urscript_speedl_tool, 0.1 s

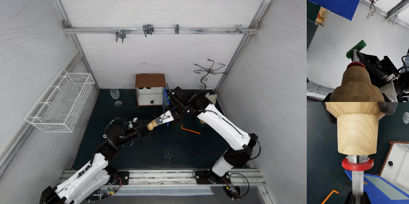R 78 593 379, -41 88 26, -42 -43 80, 12. L -11 596 332, 88 -1 47, -20 -92 35, 54. Camera 883, 1 77 64, 100 -1 0

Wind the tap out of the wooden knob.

speedl(in_tool([0.005, 0.001, -0.001, 0.00, 0.00, 0.00]), a=5) # right
rq_move(255) # right
speedl(in_tool([-0.008, 0.002, -0.004, 0.02, 0.01, 0.04]), a=5) # left
rq_move(221) # left
